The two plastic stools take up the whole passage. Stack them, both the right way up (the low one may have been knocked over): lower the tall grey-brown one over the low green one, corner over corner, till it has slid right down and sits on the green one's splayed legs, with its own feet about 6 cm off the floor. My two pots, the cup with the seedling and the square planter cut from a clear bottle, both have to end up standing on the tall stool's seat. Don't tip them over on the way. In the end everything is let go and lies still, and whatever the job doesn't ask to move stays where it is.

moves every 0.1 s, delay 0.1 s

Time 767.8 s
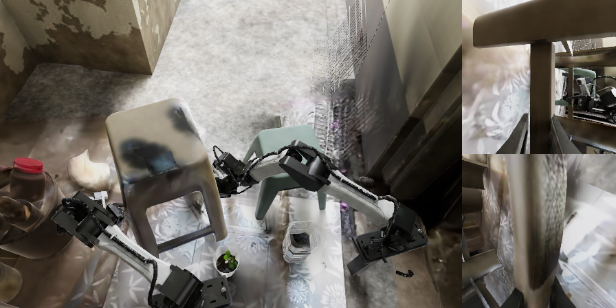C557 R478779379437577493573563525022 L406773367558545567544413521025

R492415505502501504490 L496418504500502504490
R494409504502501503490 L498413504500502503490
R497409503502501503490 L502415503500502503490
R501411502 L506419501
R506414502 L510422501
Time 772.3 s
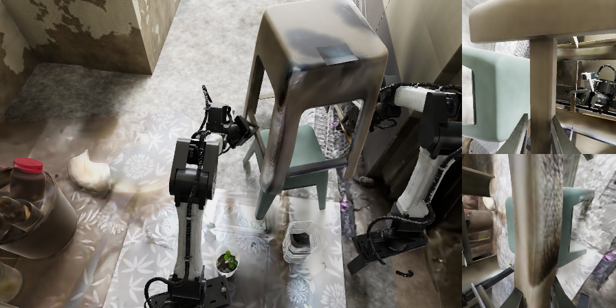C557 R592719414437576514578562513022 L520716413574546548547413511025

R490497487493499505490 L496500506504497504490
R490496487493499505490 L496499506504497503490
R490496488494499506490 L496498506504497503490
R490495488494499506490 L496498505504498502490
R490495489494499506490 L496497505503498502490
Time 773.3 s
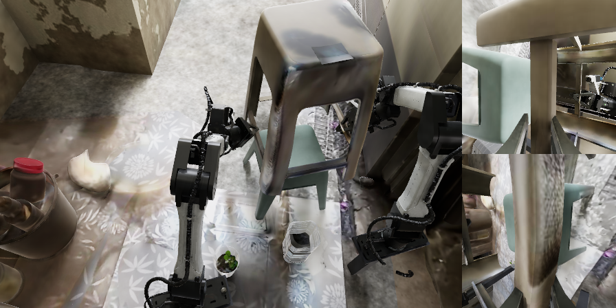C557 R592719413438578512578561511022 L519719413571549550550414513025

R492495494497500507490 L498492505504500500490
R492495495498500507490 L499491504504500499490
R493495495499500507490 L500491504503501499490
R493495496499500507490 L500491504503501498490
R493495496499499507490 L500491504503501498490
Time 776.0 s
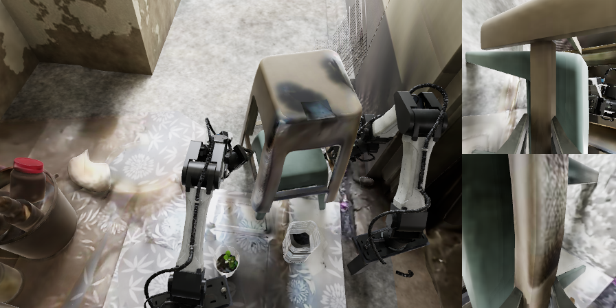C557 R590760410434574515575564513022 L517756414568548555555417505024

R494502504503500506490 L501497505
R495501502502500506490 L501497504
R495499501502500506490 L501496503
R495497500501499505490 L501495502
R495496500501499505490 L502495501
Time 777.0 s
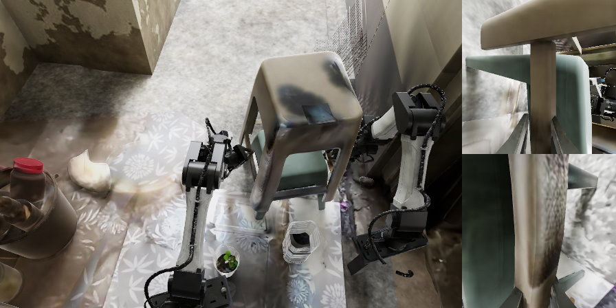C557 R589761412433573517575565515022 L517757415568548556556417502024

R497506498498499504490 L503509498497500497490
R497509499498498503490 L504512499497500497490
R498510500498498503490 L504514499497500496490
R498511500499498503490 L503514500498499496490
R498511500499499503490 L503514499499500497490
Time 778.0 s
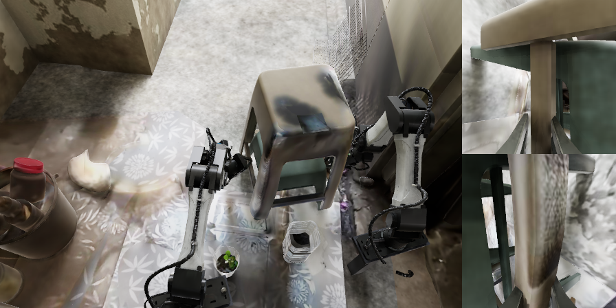C557 R589774410433573514574566512022 L517771414569548554555417505024

R497507505502498503490 L503507503
R497507504502498503490 L503507502
R497507504502498503490 L503507502
R497504504502499503490 L503505502
R498503503502499502490 L503503501
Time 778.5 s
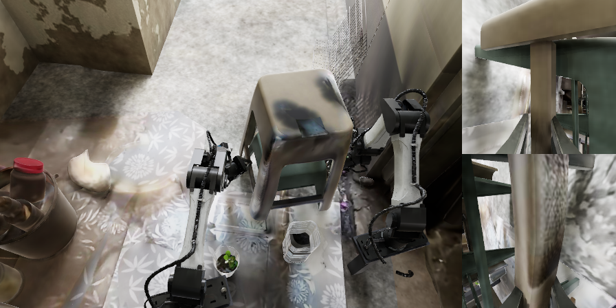C557 R589778410433573514574566512022 L517775414569548554555417505024

R498502503502498502490 L503503500
R498502502502498502490 L503503499
R498502502502498502490 L503503499
R497502502502498502490 L502503498
R498502502502498502490 L502503498
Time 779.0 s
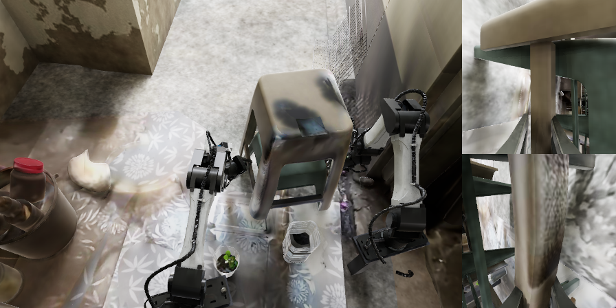C557 R589779410432572515574567512022 L517775415569547555554416504024

R498502502502498502490 L502503498
R497501502502498502490 L503503497
R498501502 L502503497
R499500501 L501502498
R500499500 L500501499
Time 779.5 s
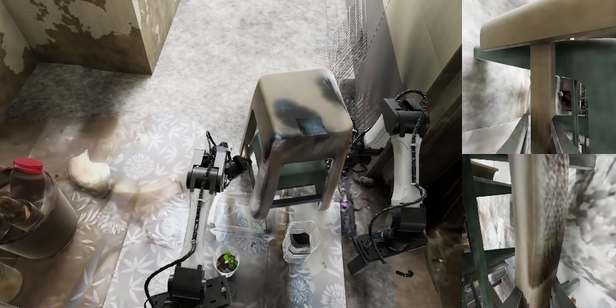C557 R589779411432572515573567512022 L517775415569546555554416504025

R502500500502498501521 L499503499498500499519
R503502500502498501521 L498505499498500499519
R506498505502498500518 L492502497498500500516
R516500510501499494500 L484506491495499501500
R521494517501500492500 L477501488494499501500
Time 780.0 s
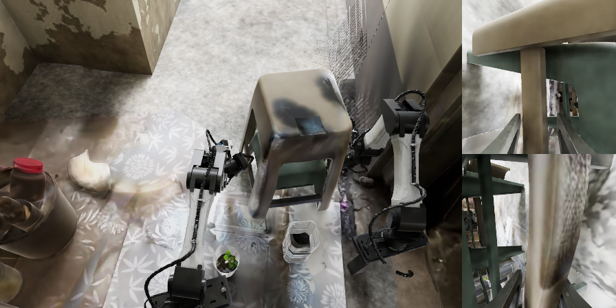C557 R587777410426565514567573513041 L518773417570543556552415500042

R525490521501500491500 L472497486494500502500
R528488519502500490500 L468496486494499502500
R529484519504500489500 L468496486492498503500
R532477517507501487500 L467499484491498504500
R535470514508501485500 L465505480488498504500
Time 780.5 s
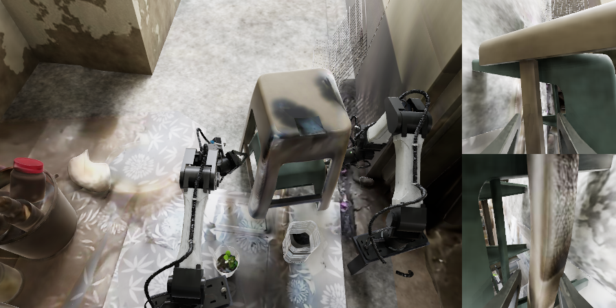C557 R589774412423563510564576510043 L511767418572538558549413495042

R538461506510503480500 L464514475486498504500
R539453498511505476500 L464521472484498503500
R534466499509504477500 L469527470484498503500
R533490505507504478500 L475531469483498504500
R533510507503504478500 L483530471483498504500
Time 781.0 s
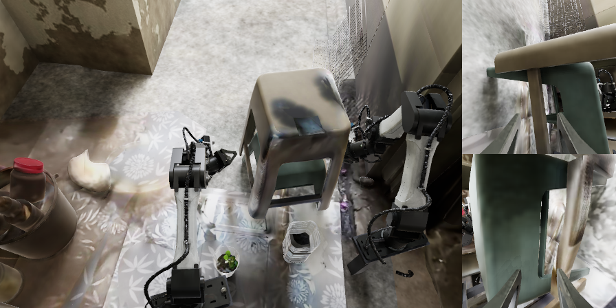C557 R592756411425563517566574515043 L500764417572536560550414491042

R532516504501504478500 L489529472483498503500
R532516503501504478500 L491528473482498503500
R532516504501504478500 L492529473481498503500
R531515504501504479500 L491528474481497503500
R527513505502503481500 L491528474481497502500
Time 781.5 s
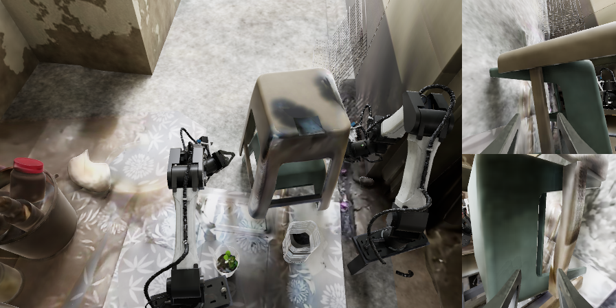C557 R594757411427566518568572514043 L499765416572536559551415489042

R522511505501502482500 L491526477482497502500
R518511504501502484500 L493520484484497502500
R515512502500502487500 L496515489487497502500
R512512501499501489500 L498512491489498501500
R510510500499501491500 L500513491490499500500
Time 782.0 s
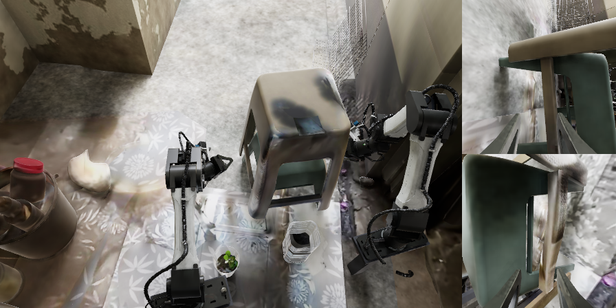C557 R598758412433572520574565514043 L496768412571542557553415497042

R508508500499501493500 L501514491491499500500
R505505500499501496500 L501512492493500500500
R503503500 L501508494495500500500
L501505496
L501503498
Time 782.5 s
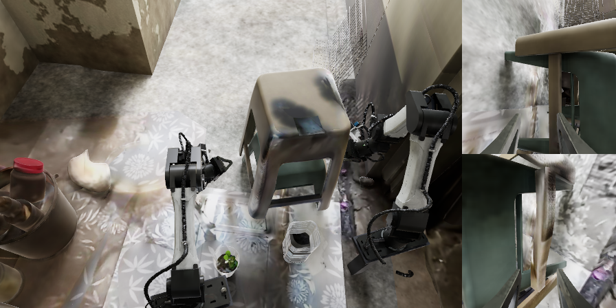C557 R601760412439576520579560513043 L496771410570546555553415504042

L501502499
hold
hold
R504488493502502496500
R510476485503505492500
R514466480505506489500
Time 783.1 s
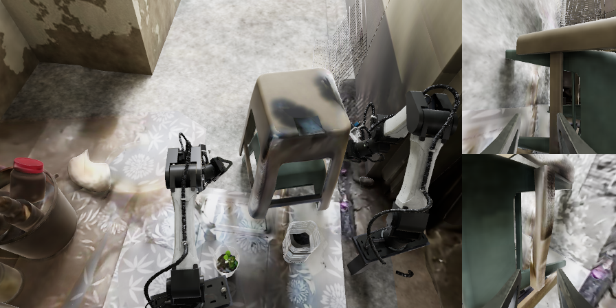C557 R601759410440577520580559513043 L496771410570547554553415505042

R518461486507508487500
R520464487507509486500
R521468483505511486500
R522470480504511486500
R523469479503512486500
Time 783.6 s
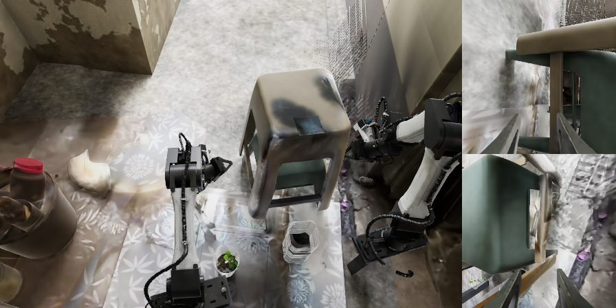C557 R606743402455583532589543514043 L496771410570547554553415505042

R523468476502512485500
R523468472501513485500
R522468467500513484500
R521469464499513484500
R518470462499513484500
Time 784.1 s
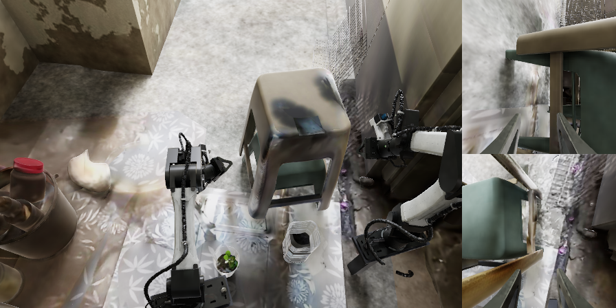C557 R613725395476585547597524507043 L496771410570547554553415505042

R515471460499512484500
R507472456500510484540
R504473455501509484540
R497477456501507484533
R494481458501506485513
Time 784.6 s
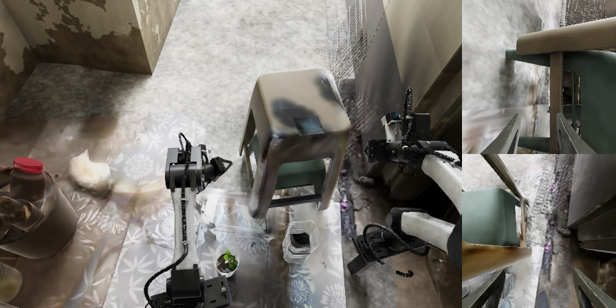C557 R614707383495581559600504503085 L496771410570547554553415505042

R492488463500505487507
R493489469501505488500
R494490477502506490500
R493487483504506491500
R493484488506506493500
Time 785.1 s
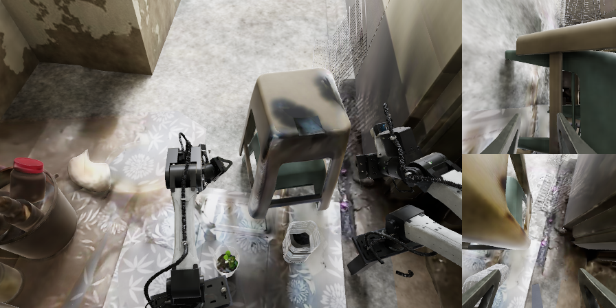C557 R604702370500579561599489513093 L496771410570547554553415505042

R492482491508505494500
R488483493509504495500
R484484493510503496500
R478484494510501496500
R474486494510500496500
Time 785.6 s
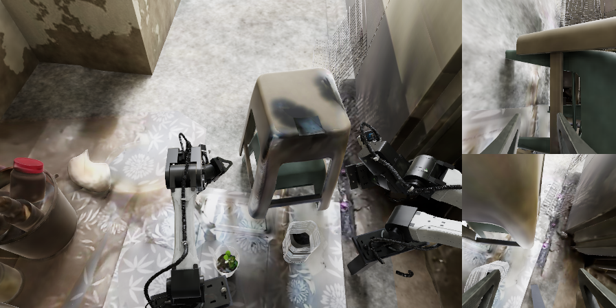C557 R593699364498575566596483523093 L496772410570547554553415505042

R463488494512497496500
R452489494513493497500
R441491494514489499500
R430491496515486502500
R422492496515484505500
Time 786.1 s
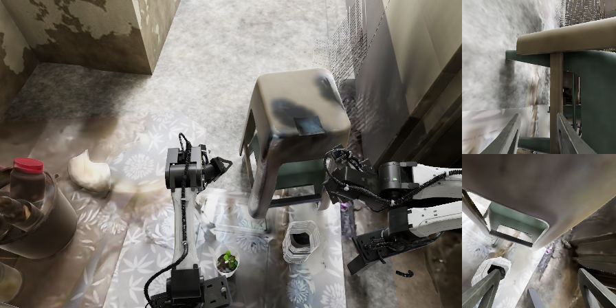C557 R575701357492571569586471541093 L496772410570547554553415505042

R418493495514482506500
R417496493513480506500
R418499491513479506500
R421503489512479506500
R423505487511480506500
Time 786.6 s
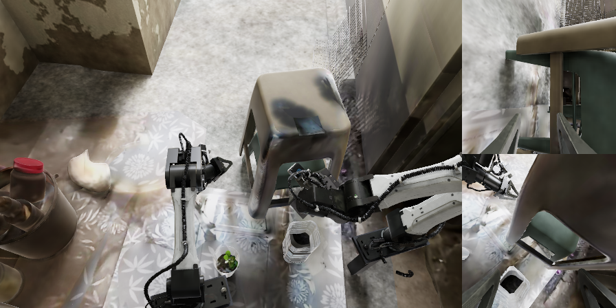C557 R548706352472566570572465560093 L496772410570547554553415505042

R426510484509480507500
R428515480507480508500
R433523475504481509500
R438529472501481510500
R446536470498483511500
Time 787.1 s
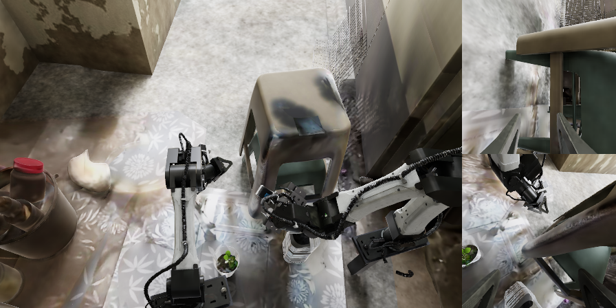C557 R526718345455561565554460574093 L496772410570547554553415505042

R453540469497485512500
R465547467494488513500
R476553466493490513500
R487557467491492513500
R492557468489494514500
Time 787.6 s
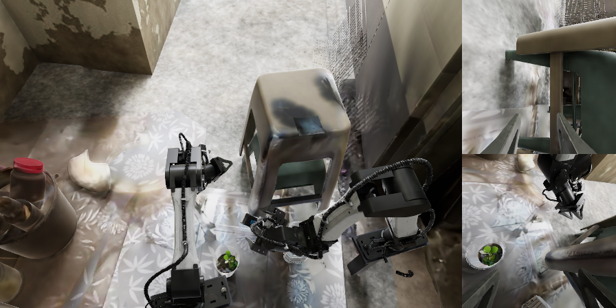C557 R515739334441561553542467585093 L496772410570547554553415505042

R494552469488497515500
R493547471487498516500
R493541473487499515500
R492537476487500515500
R490533477487500515500
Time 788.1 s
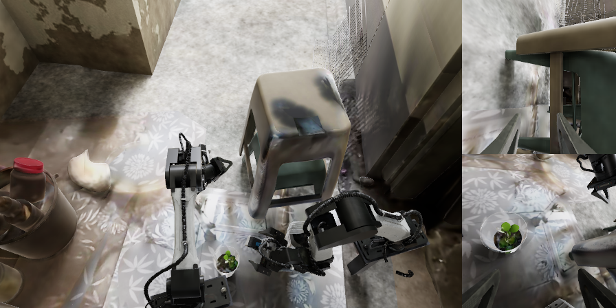C557 R517763324435563543537477590093 L496771410570547554553415505042

R489533477488500515500
R490534479488500513500
R490535481489500511500
R486531486490500510500
R484529490491500509500
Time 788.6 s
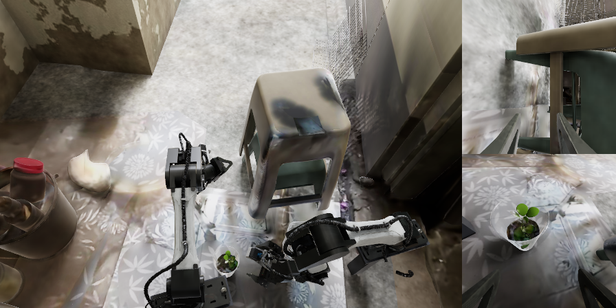C557 R515778317428560535537490592093 L496772410570547554553415505042

R483521495493500507500
R485515501494501505500
R491509502496501504500
R497508504497502503500
R504510503
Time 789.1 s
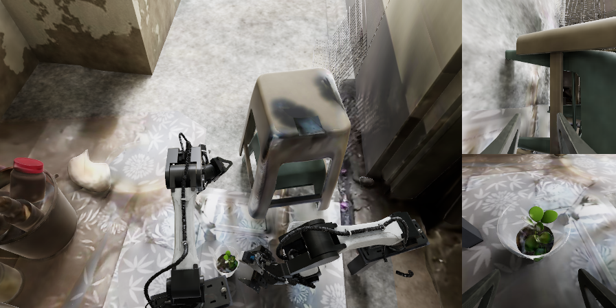C557 R508783315424557531536497593093 L496772410570547554553415505042

R505510502
R504509502
R504508502
R504507502
R501502501
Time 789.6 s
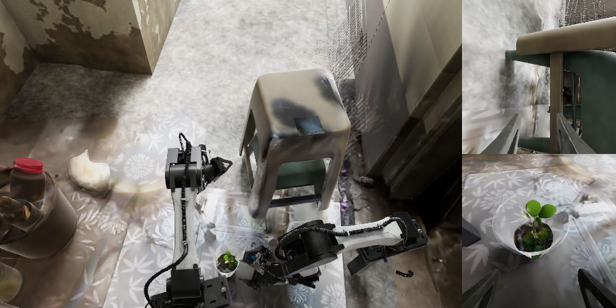C557 R509785315424558531536497593093 L496772410570547554553415505042

R498499500
R497498500
hold
hold
hold
